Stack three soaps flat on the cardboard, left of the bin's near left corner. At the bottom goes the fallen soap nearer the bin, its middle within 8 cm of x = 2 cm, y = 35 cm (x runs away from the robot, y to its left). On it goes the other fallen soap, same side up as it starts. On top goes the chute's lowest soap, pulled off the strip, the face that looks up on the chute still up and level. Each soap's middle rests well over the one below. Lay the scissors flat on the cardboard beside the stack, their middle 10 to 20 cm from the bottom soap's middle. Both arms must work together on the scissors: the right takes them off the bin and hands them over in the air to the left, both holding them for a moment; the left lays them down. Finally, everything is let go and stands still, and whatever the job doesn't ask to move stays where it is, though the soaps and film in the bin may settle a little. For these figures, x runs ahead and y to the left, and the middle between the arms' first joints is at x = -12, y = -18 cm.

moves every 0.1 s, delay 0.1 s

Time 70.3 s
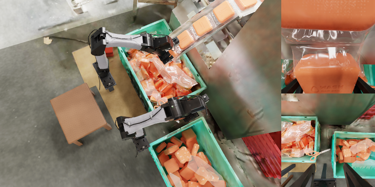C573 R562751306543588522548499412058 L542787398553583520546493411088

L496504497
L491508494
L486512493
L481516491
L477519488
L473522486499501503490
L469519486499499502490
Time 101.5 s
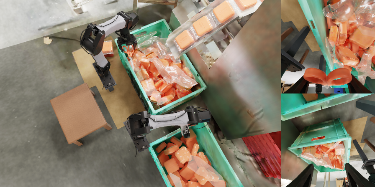C573 R554792306492595530403499476065 L478805416510595470596499529073

L471499519
L472498518500502501490
L469498518500501501490
L469498517
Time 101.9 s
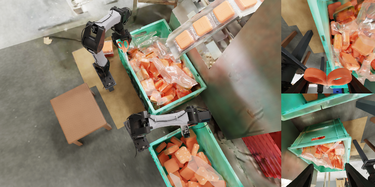C573 R554792306492595530403499476065 L470805424511595471595499531073

L466499517499500502490
L465499516499501501490
L468499514
L465499513498501501490
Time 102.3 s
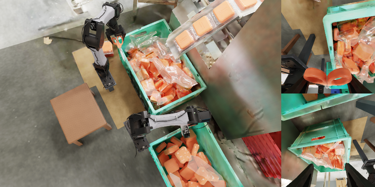C573 R554792306492595530403499476065 L460806432512595472594499535073

L464499513498501501490
L464499512
L461500512498500502490
L460500511
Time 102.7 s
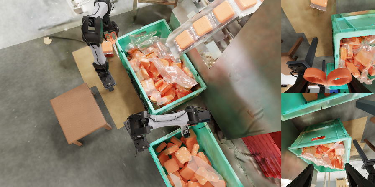C573 R554792306492595530403499476065 L449806439513595472593498538073

L459500511498500501490
L457500510
L457500509498501501490
L457501509497501501490
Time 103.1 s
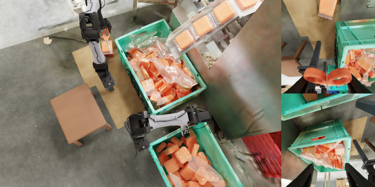C573 R554792306492595530403499477065 L436807446514595473592498540073

L468500503497501501490
L469502503497501501490
L467503503497501500490
L460505508497499500490
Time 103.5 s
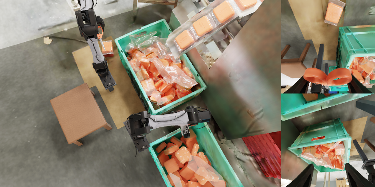C573 R554792306492595530403499477065 L425809450514595474591498541073

L468504504497500501490
L471507502496500501490
L471511502497500500490
L466516506497499500490
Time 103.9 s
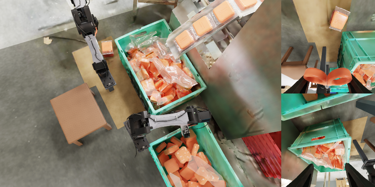C573 R554792306492595530403499477065 L415812455514595474590498543073

L471513501497499500490
L474518502
L476522504499500501490
L472530508
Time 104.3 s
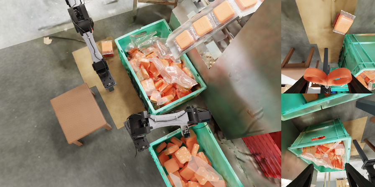C573 R554792306492595530403499477065 L407817457516594471590498544073

L475525506
L478529506
L481531506502500503490
L480539507502499503490
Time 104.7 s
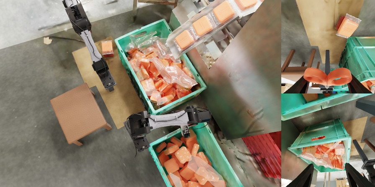C573 R554792306492595530403499477065 L401826458517594470589498545073

L482532505502499502490
L483534504502499502490
L485536504503499503490
L486543503502499503490
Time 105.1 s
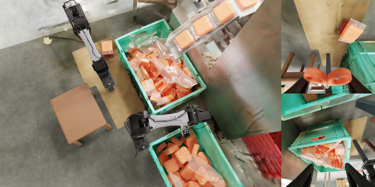C573 R554792306492595530403499477065 L397837459517594470589498546073

L489536501
L490538498
L490540498
L489546497
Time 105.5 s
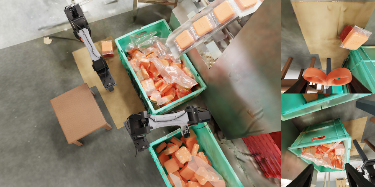C573 R554792306492595530403499477065 L395848461517594471589498546073

L491538495
L490537497
L489537499502499502490
L488544500
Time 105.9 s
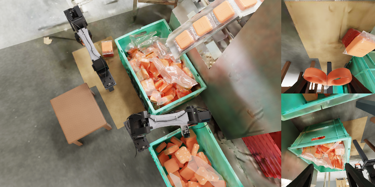C573 R554792306492595530403499477065 L394860460517594471588498547073

L489537499
L489536500
L489536502502499503490
L487541503502499503490
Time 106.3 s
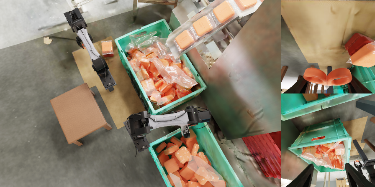C573 R554792306492595530403499477065 L393873459518594471588498547073

L489546500
L490547497
L490545497
L491543498
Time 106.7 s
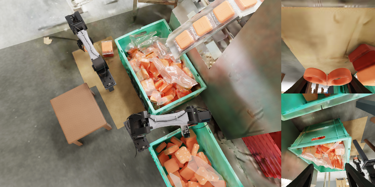C573 R554792306492595530403499477065 L391887460518594471588498548073

L492538499
L492533499
L493527498
L494518497
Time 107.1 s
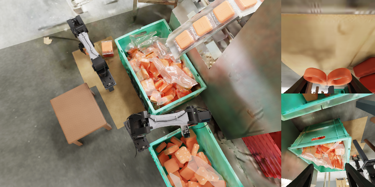C573 R554792306492595530403499477065 L391899460517594472588498547073

L495515496
L495513496
L495514496
L495514495
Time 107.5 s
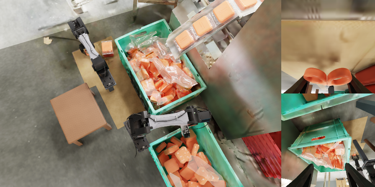C573 R554792306492595530403499477065 L390904460517595472588498547073

L496513494
L496510494
L496509494
L495510495
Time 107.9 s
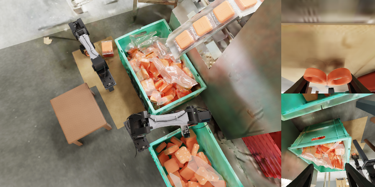C573 R554792306492595530403499477065 L390907460517595472588498547073

L495510496
L496507494
L497505493
L496503493
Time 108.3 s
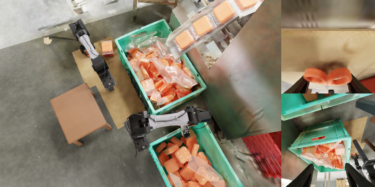C573 R554792306492595530403499477065 L390908461517595473588498547073

L497503493
L497503493
L497503494
L499503494
L501503495
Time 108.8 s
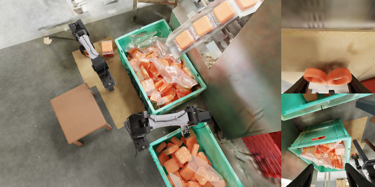C573 R554792306492595530403499477065 L389909460516595473588499548073

L502502496
L503501497
L503501497
L502500498
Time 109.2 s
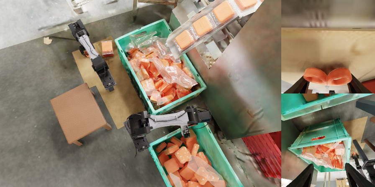C573 R554792306492595530403499477065 L389909460515595472588500548073

L502500498
L502500498
L502500498
L502500498
L502500498
L502500498
L502500498
L502500498
L502500498
L502500498500500500520
L502500498500500500520
L501486500500500500518
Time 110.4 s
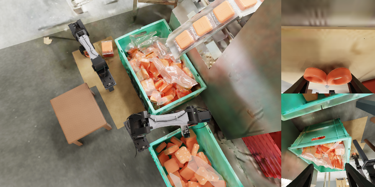C573 R554792306492595530403499477066 L389909459516595472588500548082

L498472505
L498455507503500502500
L492439518507500504500
L490424526514500508500
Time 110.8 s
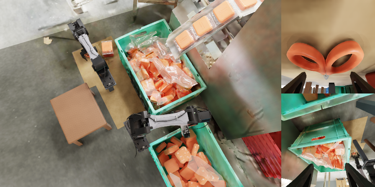C573 R554792306492595530403499477066 L395905449521591464588499548091

L485440534516500509500
L492440527517499510500
L498442521518499510500
L508431510518500510500
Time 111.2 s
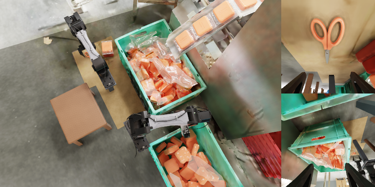C573 R554792306492595530403499477066 L395888449516594471588500548091

L507424515520499511500
L502423524524499512500
L496445529521498510500
L493468529516498507500
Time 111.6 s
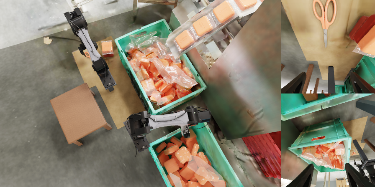C573 R554792306492595530403499477066 L401867442510597479589501546091

L491487529511498505500
L494492523508498503500
L495491521508498502500
L495491521508498502500
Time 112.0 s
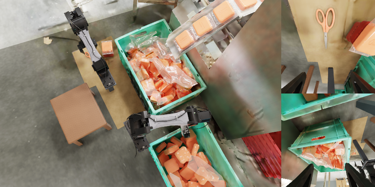C573 R554792306492595530403499477066 L401864444507599485588501547091

L495491520507498502500
L496491518506499502500
L496492515505499501500
L496493513505500501500
